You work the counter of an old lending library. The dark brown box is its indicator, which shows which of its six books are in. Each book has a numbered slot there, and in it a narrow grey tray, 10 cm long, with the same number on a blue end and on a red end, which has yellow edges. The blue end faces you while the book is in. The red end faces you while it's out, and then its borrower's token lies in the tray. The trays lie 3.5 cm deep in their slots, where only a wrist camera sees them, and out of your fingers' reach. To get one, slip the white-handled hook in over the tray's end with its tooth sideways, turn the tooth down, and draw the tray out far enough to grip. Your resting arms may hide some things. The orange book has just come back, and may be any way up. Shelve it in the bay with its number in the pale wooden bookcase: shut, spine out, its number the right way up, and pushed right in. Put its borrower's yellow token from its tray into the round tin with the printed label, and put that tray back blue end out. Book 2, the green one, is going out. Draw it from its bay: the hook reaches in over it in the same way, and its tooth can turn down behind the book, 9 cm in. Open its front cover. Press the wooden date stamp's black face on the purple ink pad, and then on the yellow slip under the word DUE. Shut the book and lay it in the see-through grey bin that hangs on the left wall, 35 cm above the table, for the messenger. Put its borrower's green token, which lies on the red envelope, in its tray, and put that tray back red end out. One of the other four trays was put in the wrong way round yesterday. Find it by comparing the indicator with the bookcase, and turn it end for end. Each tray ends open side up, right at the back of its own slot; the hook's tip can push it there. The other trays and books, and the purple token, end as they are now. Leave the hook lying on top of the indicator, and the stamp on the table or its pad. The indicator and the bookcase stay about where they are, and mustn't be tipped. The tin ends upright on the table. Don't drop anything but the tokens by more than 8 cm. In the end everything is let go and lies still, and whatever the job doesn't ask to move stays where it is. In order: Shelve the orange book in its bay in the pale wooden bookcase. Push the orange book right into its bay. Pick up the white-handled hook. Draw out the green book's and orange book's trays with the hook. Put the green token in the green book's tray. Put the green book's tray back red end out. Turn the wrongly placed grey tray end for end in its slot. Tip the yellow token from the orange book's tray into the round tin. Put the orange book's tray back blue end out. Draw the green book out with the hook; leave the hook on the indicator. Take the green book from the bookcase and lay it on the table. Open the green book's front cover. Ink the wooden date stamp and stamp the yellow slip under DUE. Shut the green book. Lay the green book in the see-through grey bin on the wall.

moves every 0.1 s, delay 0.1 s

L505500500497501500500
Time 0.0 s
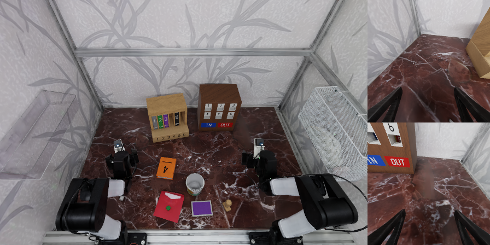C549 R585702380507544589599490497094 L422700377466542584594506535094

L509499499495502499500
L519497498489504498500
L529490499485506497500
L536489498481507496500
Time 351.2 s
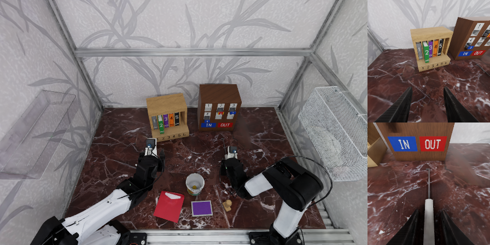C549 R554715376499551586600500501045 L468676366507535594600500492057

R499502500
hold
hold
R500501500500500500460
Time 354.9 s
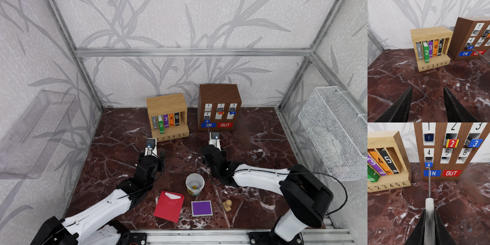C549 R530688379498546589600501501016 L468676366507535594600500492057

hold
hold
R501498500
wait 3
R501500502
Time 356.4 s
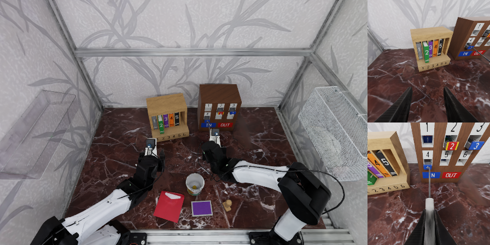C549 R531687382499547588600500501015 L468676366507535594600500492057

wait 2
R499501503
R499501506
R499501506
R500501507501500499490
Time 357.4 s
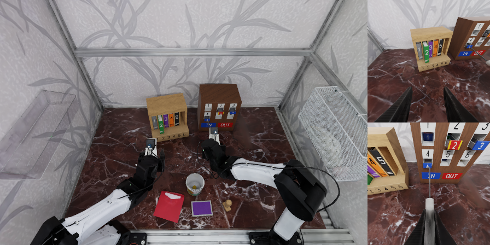C549 R531689385500548588600498501015 L468676366507535594600500492057

R497496509504500502490
R497497510503499502490
R497496510503499502490
R497496512503500502490
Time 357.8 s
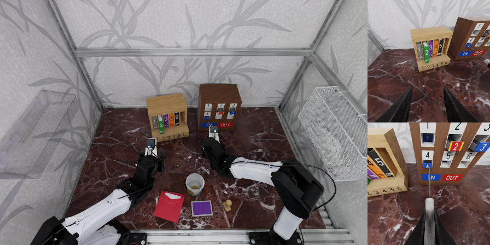C549 R532689388501547588600498501015 L468676366507535594600500492057

R496497511503500501490
R496498511503499501490
R497498510503499501490
R497498511503499502490
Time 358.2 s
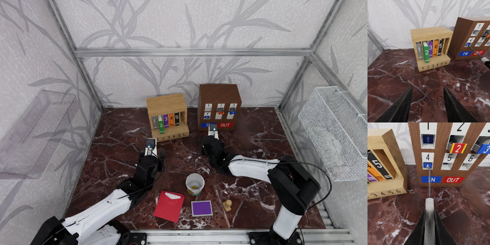C549 R531690391501546589600497501016 L468676366507535594600500492057

R497498511503500502490
R497498511503499502490
R497499511
R497499511
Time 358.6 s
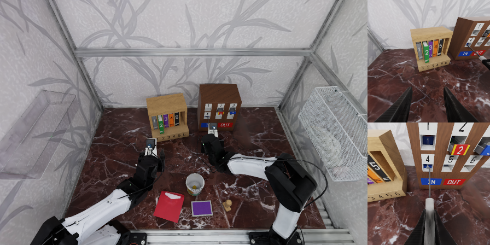C549 R531690394501545589600498500016 L468676366507535594600500492057

R497499509
R497498508
R497497508
R497497510
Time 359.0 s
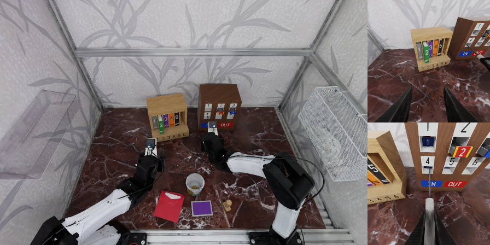C549 R531690396500544590600498501015 L468676366507535594600500492057

R497497508
R498498506
R500500500500500500490
hold
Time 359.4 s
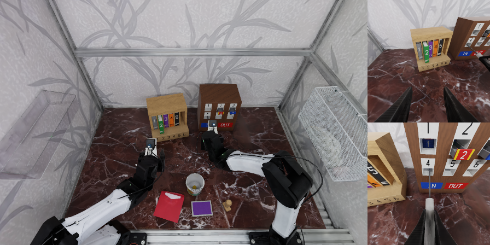C549 R531690397500544590600498501015 L468676366507535594600500492057

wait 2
R500499496
R500498492
R500495481
R501493471501500501490
R505489461
R508485456
R519479461502502502490
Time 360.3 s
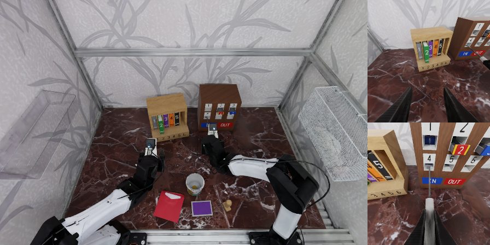C549 R531689388498545589600497503015 L468676366507535594600500492057

R528475465501503501490
R529478472501504501490
R533477473500503500490
R539478472499503499490
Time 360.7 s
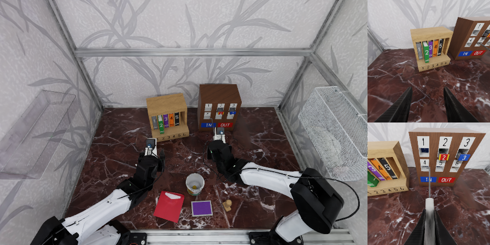C549 R537679380498543590600500503015 L468676366507535594600500492057

R535481481498502499490
R528483493
R514495501
R504501503498498498490
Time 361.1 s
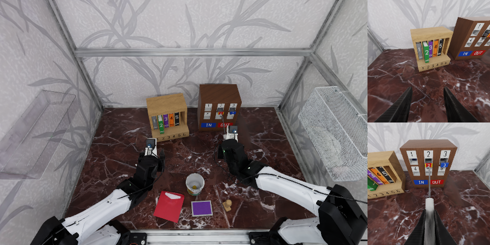C549 R547673377501543590600500499015 L468676366507535594600500492057

R498497505
R496496507
R497496507
R497495505
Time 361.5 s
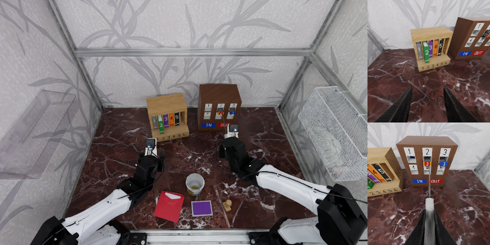C549 R547674378500545590600498500015 L468676366507535594600500492057

R497495503
R497495502
R498495502
R498495502
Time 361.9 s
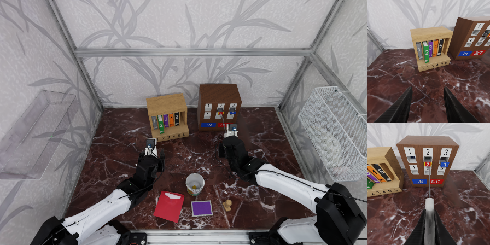C549 R547673379500545590600498501015 L468676366507535594600500492057

R498495502
R498495502
R498496501
R498495501
R498495501
R498495501
R498495501
R498495501
R498495501
R498495501
R499496501
R499497501
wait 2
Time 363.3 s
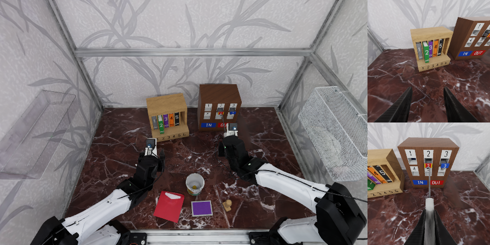C549 R546673379500544590600499501015 L468676366507535594600500492057

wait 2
R500499502
R500499505499500499490
R500499507
R500501509497500498490
R501505507496500497490
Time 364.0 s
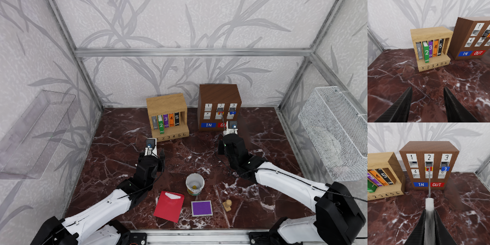C549 R546670381499542591600500501016 L468676366507535594600500492057

R501507504496500497490
R502508501496500497490
R503509499496500497490
R503509499496500497490
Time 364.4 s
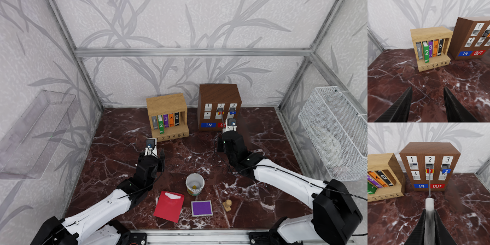C549 R545670383499543590600499501015 L468676366507535594600500492057

R503509499497500497490
R503508499497500497490
R503508498497501498490
R503508498497501498490
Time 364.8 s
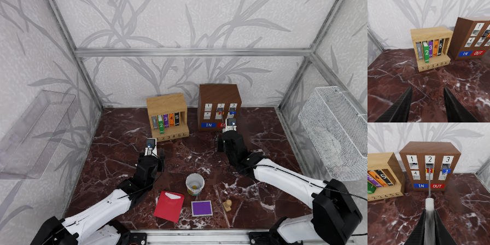C549 R545670383499543590600499502015 L468676366507535594600500492057

R503508499497501498490
R503508499497501498490
R503508499497501498490
R503508498497501498490
R503508498497501498490
R503506499
R503505499
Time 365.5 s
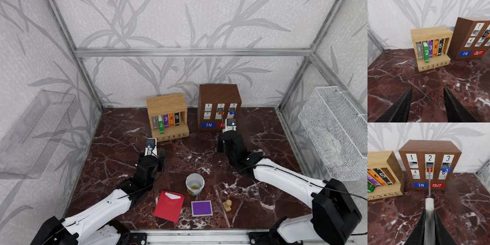C549 R545671383499544590600498502015 L468676366507535594600500492057

R503505499
R503506499
R503506499
R503506499
R503506499
R503506499
R503505499
R502505499
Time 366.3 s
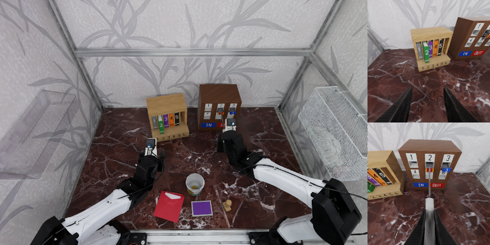C549 R545671383500545589600498502015 L468676366507535594600500492057

R502504499
R502504499
R502504499
R502503499
R502503499
R502504499
R502504499
R502504499
R502504499
R501503496499500498490
R501502493499501497490
R502503484499501496490
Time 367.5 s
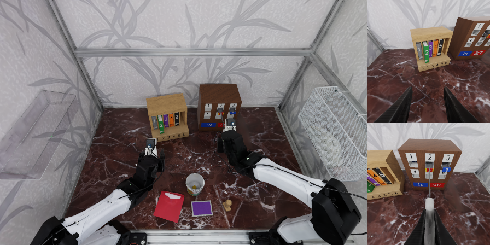C549 R546671383500545589600497501015 L468676366507535594600500492057

R503504478499501495490
R503504478499500496490
R504504483
R505500489
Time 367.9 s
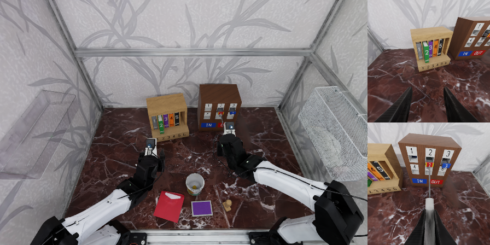C549 R546673378502547588600492501016 L468676366507535594600500492057

R504498497
R503497502
R502495506
R499495508
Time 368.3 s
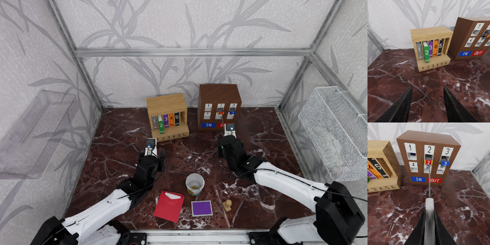C549 R547674378503547588600491501016 L468676366507535594600500492057

R498495508
R495493509503499502490
R494490510504498503490
R494488512504498503490
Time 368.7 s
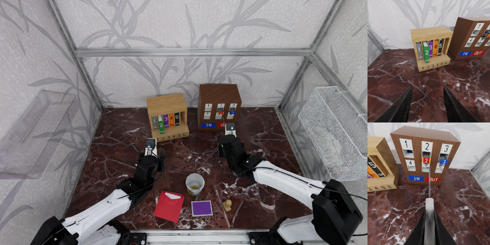C549 R548675380505549587600490500015 L468676366507535594600500492057

R494488510504498503490
R493489508504498503490
R493489505504498503490
R494490504504498503490
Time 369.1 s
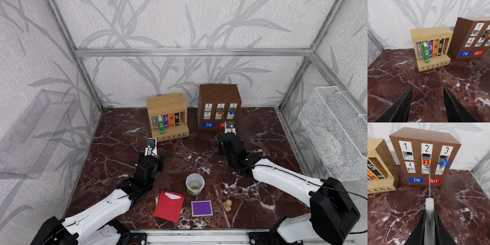C549 R548675381505548587600490499015 L468676366507535594600500492057

R494490504504498503490
R494489504504498503490
R494490504504498503490
R495490504504498503490
R495490504504499503490
R495490504504499503490
R495490503504499502490
R495490503504499502490
R495490503504499502490
R495490503504499503490
R495490503504499503490
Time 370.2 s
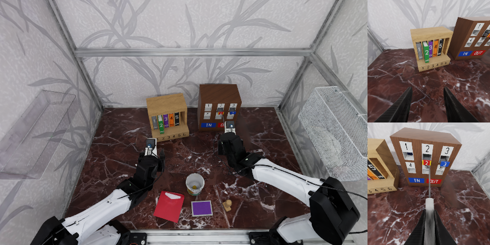C549 R548675382505548588600491500015 L468676366507535594600500492057

R496491503503499502490
R496492503503499502490
R496492502503499502490
R496493502503499502490
R496493502502499502490
R496493502502499502490
R496493502502499502490
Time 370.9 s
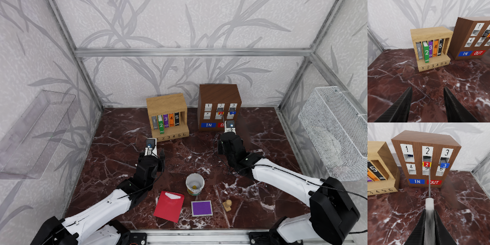C549 R547674382504547588600492500015 L468676366507535594600500492057

R496494501
R497495501
R497496501
R497496501
R497496501
R497496501
R497496498
R498497494
R499497486501499501490
R500496479
R501497479
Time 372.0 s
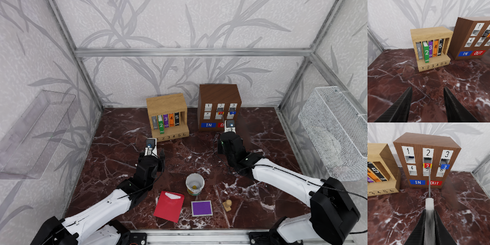C549 R546673382503546589600493501015 L468676366507535594600500492057

R503498483
R505501488
R505504495
R505503501
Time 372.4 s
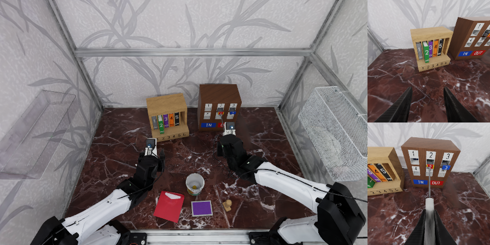C549 R545671378501545589600494502015 L468676366507535594600500492057

R505502505
R504502506
R503501508
R502500508
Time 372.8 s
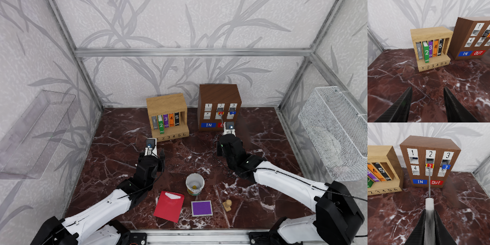C549 R545672379502546589600493501015 L468676366507535594600500492057

R501499509
R500499508
R500499506
R499498505
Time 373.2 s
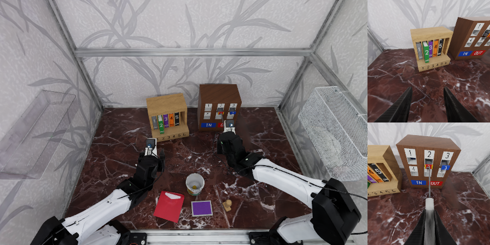C549 R546672382503546589600493500015 L468676366507535594600500492057

R499498503
R499498503
R500498502
R500498502
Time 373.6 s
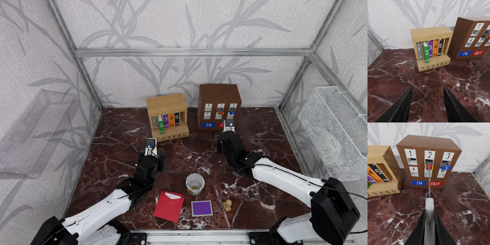C549 R546672382503546589600493501015 L468676366507535594600500492057

R500498502
R500498501
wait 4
R500499504
R500499507
R500500507
R500500507501499501490
R500500507
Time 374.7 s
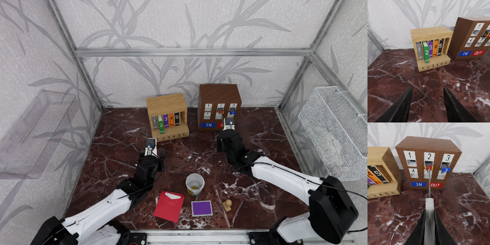C549 R546672384503546589600493500015 L468676366507535594600500492057

R499500508
R499501509
R498500509
R499500507500500501490
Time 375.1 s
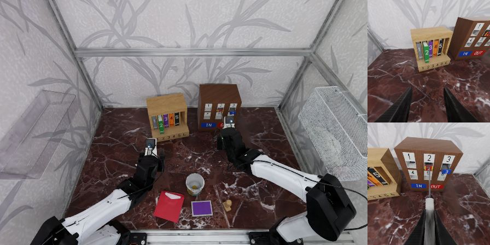C549 R546672387502545589600494501015 L468676366507535594600500492057

R499500507
R499502508
R499503509
R499503509
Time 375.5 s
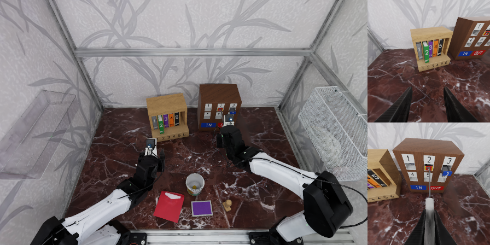C549 R546672390502546589600494500015 L468676366507535594600500492057

R499502509500499501490
R499501508
R499502509
R498502509
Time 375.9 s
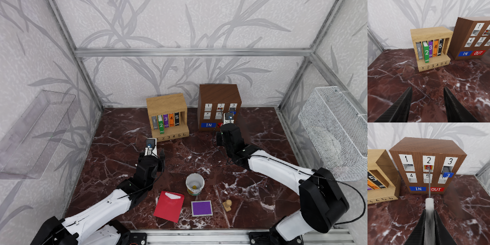C549 R546673392502546589600495501015 L468676366507535594600500492057

R498503509
R498503509
R499502509
R499501507
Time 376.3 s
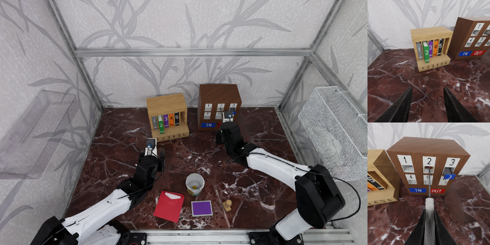C549 R546674395502546589600495501015 L468676366507535594600500492057

R499500507
R499499508
R499499509
R499499507
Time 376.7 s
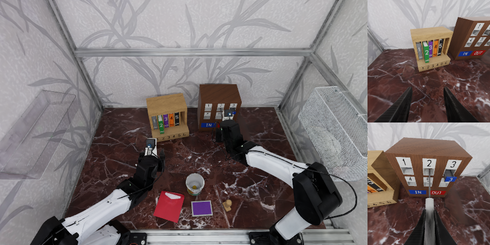C549 R546673398501546589600495501015 L468676366507535594600500492057

R500500500
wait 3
R500500496
R500499492
R501498481
R501497470
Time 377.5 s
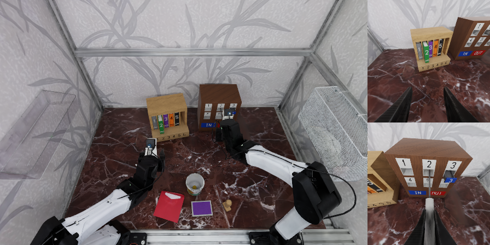C549 R546673397501546589600495501015 L468676366507535594600500492057

R504495459
R505494453
R513499451
R520505450498504500490
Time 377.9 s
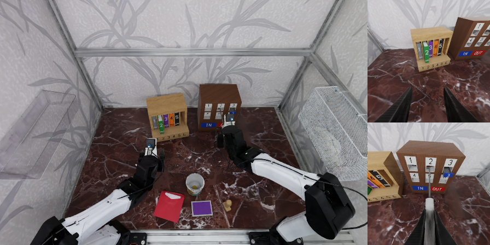C549 R546670387498544590600496504015 L468676366507535594600500492057

R520509461497504499490
R528511470497504499490
R533514477496504499490
R533515480496504498490
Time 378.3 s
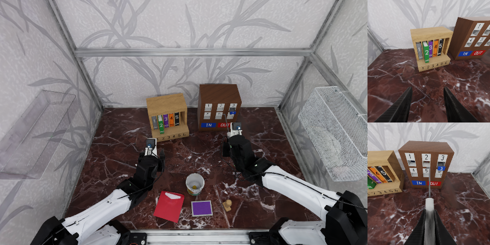C549 R551670377499543590600497503016 L468676366507535594600500492057

R529512490496502498490
R521511498497500498490
R517513501497499498490
R512512500497498498490
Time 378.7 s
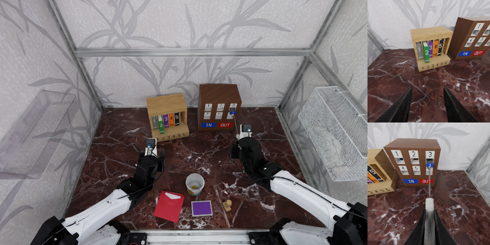C549 R561671376503545589600497498016 L468676366507535594600500492057

R504507501498497499490
R500505503
R498504504
R498503506
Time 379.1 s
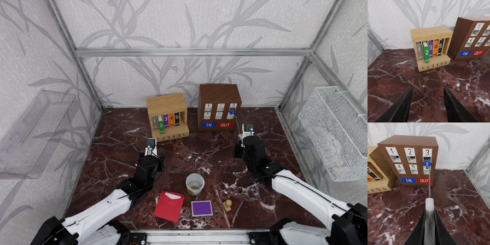C549 R563672377502546589600496500015 L468676366507535594600500492057

R498500507
R498496507
R498495506
R499497503
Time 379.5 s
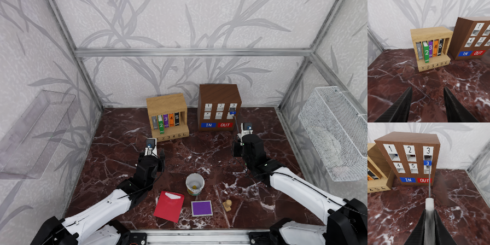C549 R562673379502547588600496501015 L468676366507535594600500492057

R499498502
hold
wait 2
R499498500
hold
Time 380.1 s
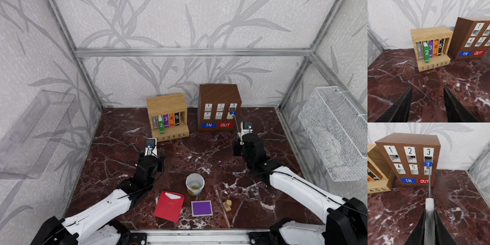C549 R562673379501546589600496501015 L468676366507535594600500492057

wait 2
R499499502
R499499505
R499498507
R499498508
R500498507
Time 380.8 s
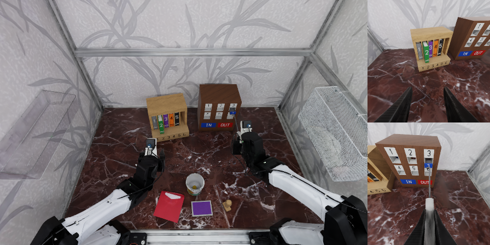C549 R562672381501546589600496501015 L468676366507535594600500492057

R500499506
R500500504501499500490
R500500502
hold
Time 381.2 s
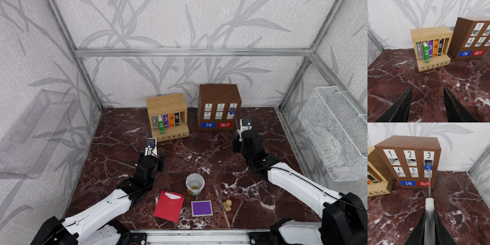C549 R562672383501546589600496501015 L468676366507535594600500492057

hold
R500503499
R501503499
R501503499
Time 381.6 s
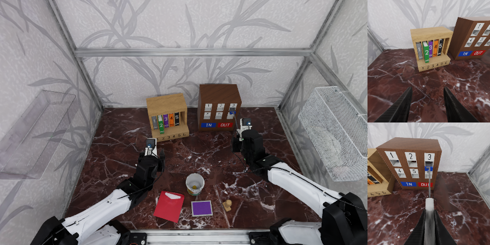C549 R561671383501545589600496501015 L468676366507535594600500492057

R501504499
R501504499
R501504499
R501504499
R501504498
R501504498
R501504498
R501504498
R501504498
R501504498
R501504498
R500503499
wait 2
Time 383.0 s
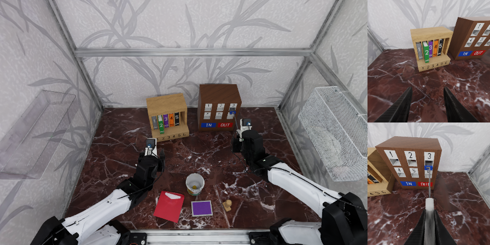C549 R562672383501545589600496501015 L468676366507535594600500492057

hold
R500501503
R500501506
R500501507
R499499508
R499496510
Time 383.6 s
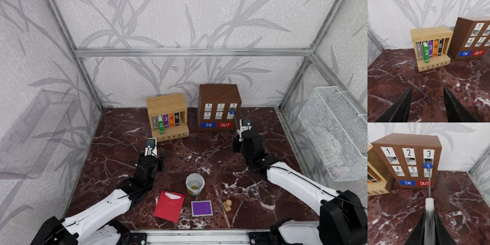C549 R562674384501547588600495501015 L468676366507535594600500492057

R498493512
R498491514
R497489515
R497488514503500501490
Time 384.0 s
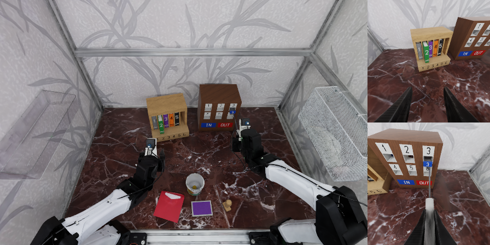C549 R562675386501548588600495501015 L468676366507535594600500492057

R497490514
R497491514
R498492514
R498492514
